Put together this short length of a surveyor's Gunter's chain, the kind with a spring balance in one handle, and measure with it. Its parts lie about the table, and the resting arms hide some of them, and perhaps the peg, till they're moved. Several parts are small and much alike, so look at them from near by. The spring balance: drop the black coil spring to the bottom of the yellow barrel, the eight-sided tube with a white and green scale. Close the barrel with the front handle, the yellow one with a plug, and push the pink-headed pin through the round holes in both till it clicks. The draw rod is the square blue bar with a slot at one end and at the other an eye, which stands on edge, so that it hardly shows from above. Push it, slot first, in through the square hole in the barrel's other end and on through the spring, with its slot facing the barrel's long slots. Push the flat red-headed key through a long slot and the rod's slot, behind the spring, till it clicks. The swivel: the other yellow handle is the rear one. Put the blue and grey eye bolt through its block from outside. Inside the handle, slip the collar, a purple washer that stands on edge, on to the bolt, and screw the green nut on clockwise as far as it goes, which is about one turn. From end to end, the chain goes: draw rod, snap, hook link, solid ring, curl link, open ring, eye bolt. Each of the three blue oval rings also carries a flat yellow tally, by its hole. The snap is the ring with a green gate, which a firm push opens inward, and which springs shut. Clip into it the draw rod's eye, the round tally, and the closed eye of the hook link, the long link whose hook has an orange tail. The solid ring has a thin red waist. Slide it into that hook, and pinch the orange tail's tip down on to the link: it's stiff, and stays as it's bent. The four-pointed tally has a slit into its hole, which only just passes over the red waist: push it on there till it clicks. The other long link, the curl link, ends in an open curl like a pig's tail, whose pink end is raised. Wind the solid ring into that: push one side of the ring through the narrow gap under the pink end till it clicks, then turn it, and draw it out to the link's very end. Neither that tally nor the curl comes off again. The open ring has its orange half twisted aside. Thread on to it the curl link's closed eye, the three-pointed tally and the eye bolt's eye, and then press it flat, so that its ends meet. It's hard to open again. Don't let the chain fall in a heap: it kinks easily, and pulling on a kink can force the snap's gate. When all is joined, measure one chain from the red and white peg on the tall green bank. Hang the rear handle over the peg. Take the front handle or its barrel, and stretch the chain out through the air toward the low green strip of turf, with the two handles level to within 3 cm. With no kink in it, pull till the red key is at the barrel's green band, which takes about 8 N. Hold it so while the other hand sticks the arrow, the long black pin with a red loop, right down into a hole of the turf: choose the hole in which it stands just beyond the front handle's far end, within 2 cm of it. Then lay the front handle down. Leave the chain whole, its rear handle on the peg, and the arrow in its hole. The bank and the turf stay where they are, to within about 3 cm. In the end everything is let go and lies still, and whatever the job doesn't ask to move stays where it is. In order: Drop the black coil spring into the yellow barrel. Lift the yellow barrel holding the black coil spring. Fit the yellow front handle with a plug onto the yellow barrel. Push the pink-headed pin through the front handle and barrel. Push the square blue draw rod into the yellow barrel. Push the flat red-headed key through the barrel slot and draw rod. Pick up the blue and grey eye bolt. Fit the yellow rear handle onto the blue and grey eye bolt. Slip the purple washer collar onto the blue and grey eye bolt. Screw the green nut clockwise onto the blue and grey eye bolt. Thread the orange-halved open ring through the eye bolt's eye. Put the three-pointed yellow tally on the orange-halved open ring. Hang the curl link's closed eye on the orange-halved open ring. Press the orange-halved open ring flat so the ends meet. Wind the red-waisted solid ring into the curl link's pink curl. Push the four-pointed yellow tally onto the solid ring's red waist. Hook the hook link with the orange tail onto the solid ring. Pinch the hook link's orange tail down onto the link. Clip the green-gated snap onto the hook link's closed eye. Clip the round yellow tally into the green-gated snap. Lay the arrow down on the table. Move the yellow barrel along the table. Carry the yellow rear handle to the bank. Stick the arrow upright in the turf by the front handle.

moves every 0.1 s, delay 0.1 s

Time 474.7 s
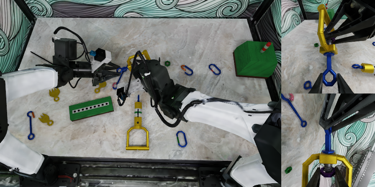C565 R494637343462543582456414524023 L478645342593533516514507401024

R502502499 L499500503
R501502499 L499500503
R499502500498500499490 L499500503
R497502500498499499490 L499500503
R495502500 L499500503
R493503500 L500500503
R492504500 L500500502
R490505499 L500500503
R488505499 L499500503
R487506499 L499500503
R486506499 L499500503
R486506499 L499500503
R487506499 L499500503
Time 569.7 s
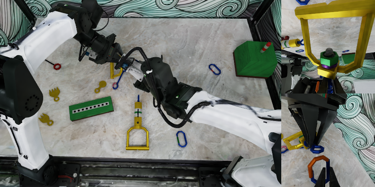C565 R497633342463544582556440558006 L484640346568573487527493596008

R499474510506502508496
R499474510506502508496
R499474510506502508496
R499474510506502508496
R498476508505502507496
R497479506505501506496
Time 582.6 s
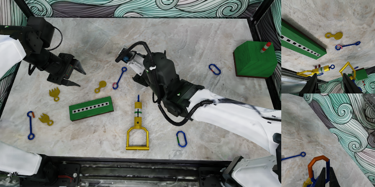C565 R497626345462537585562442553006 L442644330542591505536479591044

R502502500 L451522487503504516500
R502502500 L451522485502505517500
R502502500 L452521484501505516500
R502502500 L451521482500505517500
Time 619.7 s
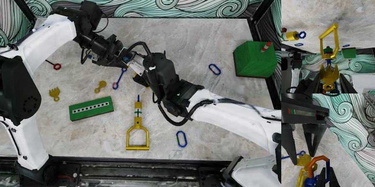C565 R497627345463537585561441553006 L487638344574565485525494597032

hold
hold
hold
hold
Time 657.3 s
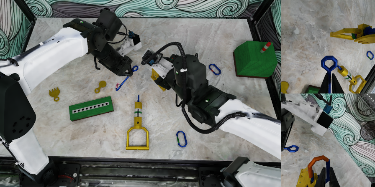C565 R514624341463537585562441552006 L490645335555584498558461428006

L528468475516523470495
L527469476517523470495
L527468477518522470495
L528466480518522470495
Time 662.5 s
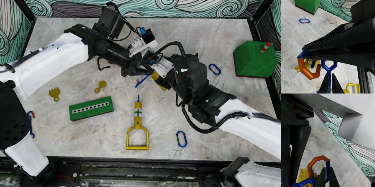C565 R514624341463537585562441552006 L508631331581557486511463408006

L498507507
L497504505
L498502503
L498502503
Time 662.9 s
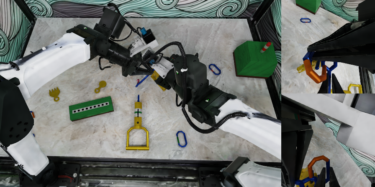C565 R514624341463537585562441552006 L508632332581557487511463408006

L497502503
L497502502
L497502502
L498502502
L498502502
L497502502
L498502502
L497502502
L497503503502498501495
L497503505503498500495
L497504505503498500495
L496505504
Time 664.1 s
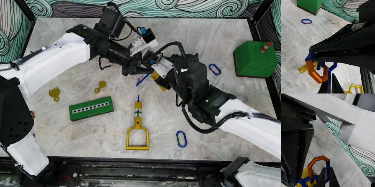C565 R514624341463537585562441552006 L508632333581557488512464407006

L496505502
L496504501
L496505500
L496504500
L496504500
L496504500
L496504500
L496505500
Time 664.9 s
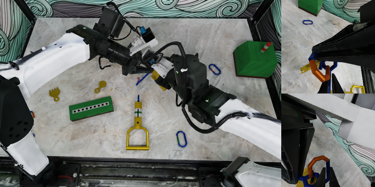C565 R514624341464537585562441552006 L508632334582556489511465407006

L496504500
L496503501
L496502501
L496502501
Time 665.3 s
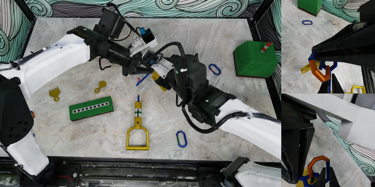C565 R514625341464538585562441552006 L508632333582556489511465407006

R499498500 L496502501
L496502501
L496502501
L496502501
R499498500 L496502501
R500498500 L496501501
R500498501 L497501501
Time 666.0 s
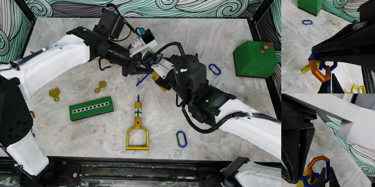C565 R514625341463538585561441553006 L508632333582556489511465407006

R500498501 L497501501
R500498501 L497501501
R500498501 L497501501
R500498501 L497501501
R500498501 L497501501
R500498501 L497501500498500501495
L497502499497501501495
L496501499497501501495
R501498501 L496500500
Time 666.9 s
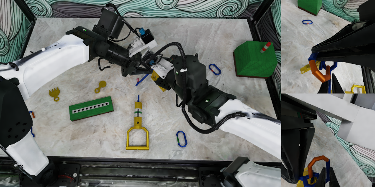C565 R513625341462538585561442553006 L507632333582556488511465407006

R502498502 L495499501
R502498502 L495498501
R503499502 L494498502
R503499502 L494497502
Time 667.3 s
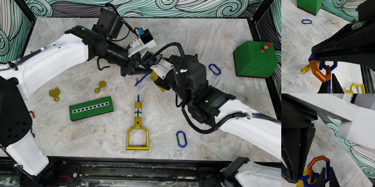C565 R513625340461537584561442554006 L506632333582556488510465407006

R504499502 L494497502
R505500502 L494497502
R505501502 L495498502
R506501503 L495498502
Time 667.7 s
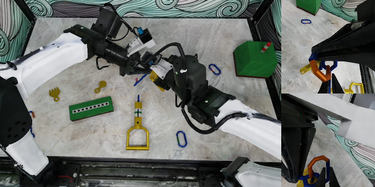C565 R512624340460537584561442554006 L506632333582556487509464407006

R506501503499503499496 L496498503
R506501503499503499496 L496498503
R506501503499503499496 L496497503
R506501503499503498496 L496498503
R506501503499503498496 L496498503
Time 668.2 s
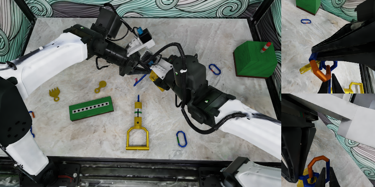C565 R512624340460537584561442554006 L506632333582556487509464407006

R505501502 L496498503
R505501502 L496498503
R505501503499503499496 L496498503
R506501503499503499496 L497498503
R505501502
R503501501 L505498498
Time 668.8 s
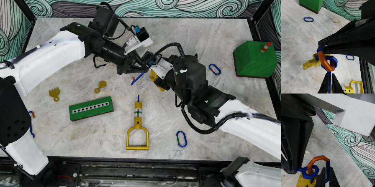C565 R513624340461537584561442553006 L503632334581558488513463408006

R503501501 L505498498
R504501502 L505498498
R504501502 L505498498
R504501502 L505498498
R503501501 L505498498
R503501501 L505498498
R503501501 L505498498
R504501502 L505498498
R504501502 L505498498
R503501501 L505499498
R502501500 L504499499
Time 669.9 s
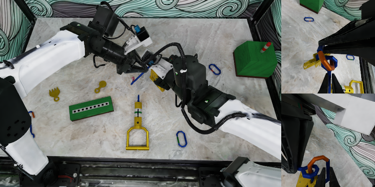C565 R513624340461537585561442553006 L503631334581558488513464408006

R502501500 L503499500
R502501500 L503499500
R502501500 L503499499
L503499499
L503500499
L503499499
L502500499
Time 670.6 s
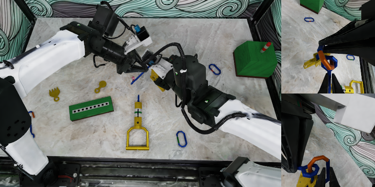C565 R513625340462537585562442553006 L503631334581558489513464408006

L502500499
L503500499
R500497501 L502500499
R500496501 L502500499
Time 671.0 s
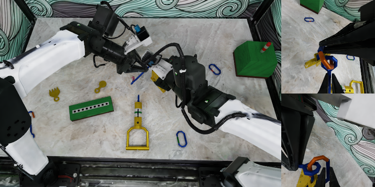C565 R513625340463539584561442554006 L503631334581558489513464408006

R500496501 L502500499
R499497501 L502500499
R499498501 L503500499
R499498501 L502500499
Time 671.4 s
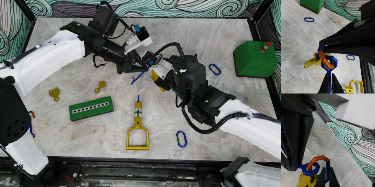C565 R513625340463538585561442553006 L503631335581558489513464408006

R499498501 L502500499
R499498501 L502500499
R499498501 L502500499
R499498500 L502500499
L502500499
L502500499
L502500499
L502500499
L502500499
L502500499
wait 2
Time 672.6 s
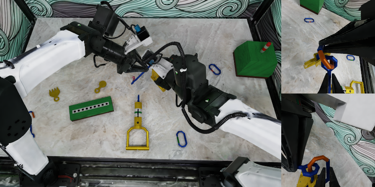C565 R513625341463538585562442553006 L504631335581557488512464408006

hold
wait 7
R499499501498497500496 L499499499497498500495
R499499502495495501496 L498497499495496501495
R498499503492492501496 L497495498492493501495
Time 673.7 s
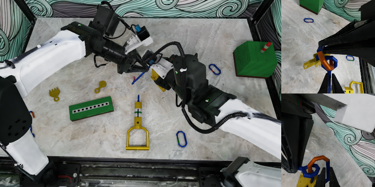C565 R513624341461538584561443554006 L504631334581557488513462409006

R497502502489490501496 L496494498489491502495
R496504501487488501496 L495493498487488503495
R494505501485487501496 L492492498486486505495
R493505502484485501496 L491492498485485507495
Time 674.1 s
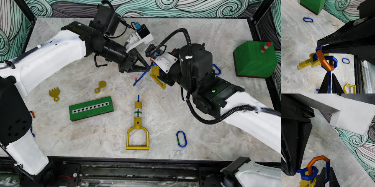C565 R514623342453546576557451565006 L505629334583555487519451415006

R492506502483484502496 L490491498484484508495
R492509501482483501496 L491493497483483509495
R492511499481482501496 L490495496481482509495
R491512498480481501496 L490495495481481510495
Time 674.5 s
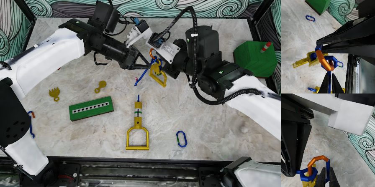C565 R512621345443554562550463578006 L505626334583555489530440426006

R492512497480481502496 L491494495480481510495
R492511495480481502496 L491494495480482510495
R492511494480481503496 L491495494480482509495
R493512493480481502496 L491496494481483509495
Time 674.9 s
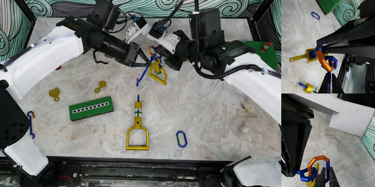C565 R511621347433560544538478590006 L505624335582557492543430443006

R493513492479481503496 L492497494481484509495
R494512491480482503496 L492496494482485509495
R495512489481484503496 L493497493483486508495
R497515488481486502496 L494500492484488508495
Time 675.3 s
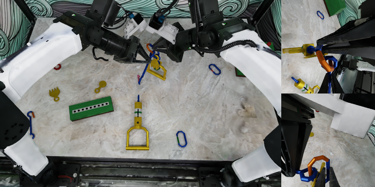C565 R509620349427563526526491596006 L505621336580559494552425460006

R498517487482487502496 L494502492485489508495
R499516487485490502496 L494503493489492507495
R501516488487493501496 L494505493492495506495
R502517488489495500496 L494507494495497506495
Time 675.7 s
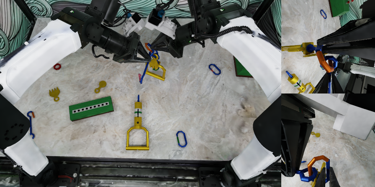C565 R508620349424563515518498598006 L505620335579561494557423471006

R502517490489496501496 L494507495496497505495
R501516491490497501496 L493507496497497505495
R501516491490497501496 L493507497498497505495
R502516492490498501496 L493507497498498505495
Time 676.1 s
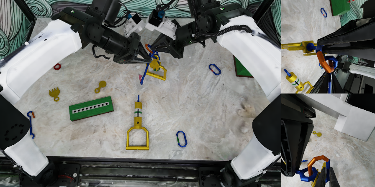C565 R508620348424564514517498599006 L505620334579561493557423473006

R501516492490498501496 L493507497498498505495
R501516492490498501496 L493507497498498505495
R501516492490498501496 L493507497498498505495
R501516492490497501496 L493507497498498505495
R501516492490497501496 L493507497498498505495
R502514492491498500496 L494506498499498504495
R502511494493499500496 L495504499499498503495
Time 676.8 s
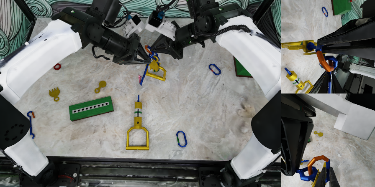C565 R508622348424564511516501599006 L505621334578562493559423474006

R503510494494499500496 L496503499
R502509494494499500496 L496503499
R502510494494499500496 L496503499
R503510494494499500496 L496503499
R503510494494499500496 L496503499
R502510494494499500496 L496503499
R502509494494499500496 L496503499
R502509494494499500496 L496503499
R502509494494499500496 L496503499
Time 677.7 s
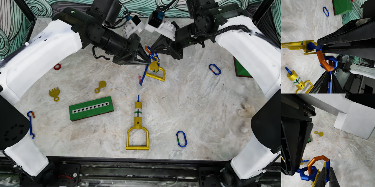C565 R508622348424564511516502599006 L505621334578563493559424474006

R502509494494499500496 L496502499
R502509495494499500496 L497502498
R502509495495499500496 L498502498
R502507496496499500496 L498501498
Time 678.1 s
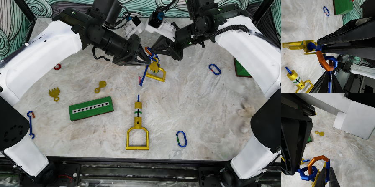C565 R508623347424564509515504599006 L505622333577564493560424475006

R502505497497499500496 L498500499
R503505497497499500496 L498499499
R503505497497499500496 L498499499
R502505497497500500496 L498499499
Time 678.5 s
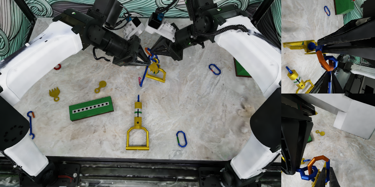C565 R508623347424564509515504599006 L505622333577564493561425475006

R502504498497500500496 L498499499
R502504498497500500496
R502504498497500500496
R503504498497500500496 L499499499
R502504498497500500496
R502504498
R502504499
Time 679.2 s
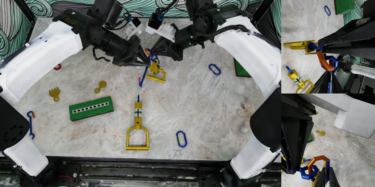C565 R507623346423564508514505599006 L504622333576564493561425475006

R502503499
R502503499
R502503499
R502503499
R502503499
R502503499
R502503500
R502503500
R502502500
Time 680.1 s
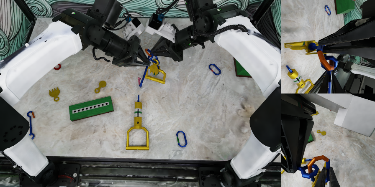C565 R508623346423564507514507599006 L504622333576564493561425475006

R501502501
R501502501
R501502501 L500498502502500500495
R501502501 L500496504503499499495
R501502501 L498495505503499499495
R501502501 L496494506503499499495
L495494507
L494494507
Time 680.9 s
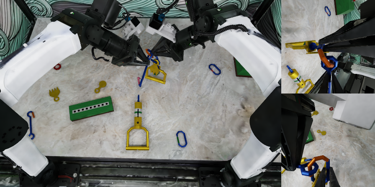C565 R508624346423564507515507599006 L503621333577564494561425475006

L496495506
L497495505
L497495505
L497495505
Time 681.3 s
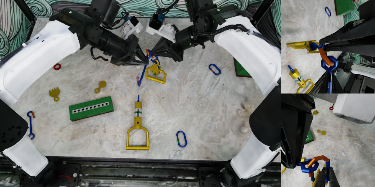C565 R508624346423564507515507599006 L503621333577564494561425475006

L497495505
L497495505
L498495505
L498495505
L499496504
L500497504
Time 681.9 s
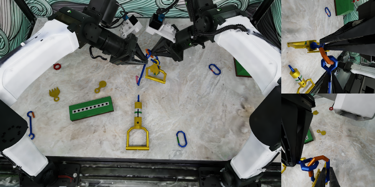C565 R508624346423564507515507599006 L502621334577564494561425475006

L500497504
L500497504
L500497504
L500497504
L500497504
L501498503
L501498503
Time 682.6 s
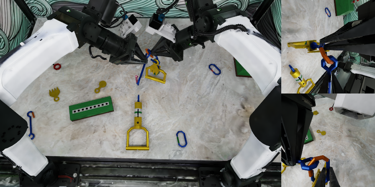C565 R508624346423564507514506599006 L502620334577564495561425475006

L501498503
L501498503
L501498503
L501498503
L501498503
L501499503
L501499502
L502499501
L502499501
L502499502
R501501499500500500514 L502499501
R501501499500500500511 L502499501
R501500499500500500508 L502499502
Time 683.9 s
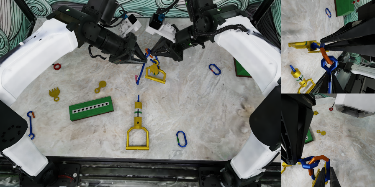C565 R509624347424564508515507599017 L501621334575566495563426476006

R497498498 L506496502502501497495
R495498496 L510494500503503496495
R494497496 L511493499503503495495
R500492495 L512493499503503495495
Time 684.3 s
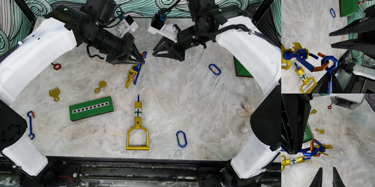C565 R510625347424565508516506598016 L499622335574567496565427478006

R507487495 L512492499503503495495
R518478494500499503500 L512492499503503495495
R525469494502499505500 L512492499503503495495
R522469493505501512500 L512492499503503495495
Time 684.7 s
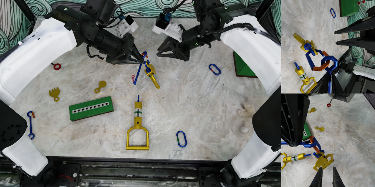C565 R517623347425566510520508598016 L499622335574567496565427478006

R516473490507502518500 L512492499503503495495
R505486485508501523500 L511492500503503495495
R497496487508500526500 L509493501502503495495
R486500492509499528500 L508494499501503496495
